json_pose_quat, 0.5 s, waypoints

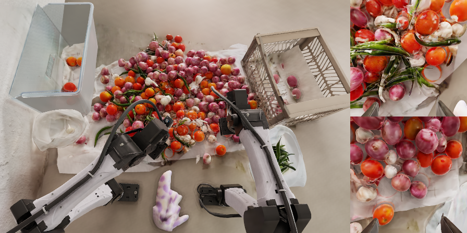R 272 -249 148, 22 -24 -95, 11 -96 27, 65. L 201 57 156, 35 -20 -91, -61 -79 -7, 58. Camera 53 -13 837, 34 0 -94, 4 -100 1
{"right": {"position": [0.272, -0.249, 0.148], "rotation": [0.128, 0.984, 0.069, 0.104], "gripper": 0.065}, "left": {"position": [0.201, 0.057, 0.156], "rotation": [0.035, 0.923, -0.324, 0.204], "gripper": 0.058}}

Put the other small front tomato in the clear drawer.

{"right": {"position": [0.254, -0.239, 0.113], "rotation": [0.136, 0.977, 0.136, 0.094], "gripper": 0.064}, "left": {"position": [0.181, 0.014, 0.110], "rotation": [0.069, 0.897, -0.385, 0.205]}}
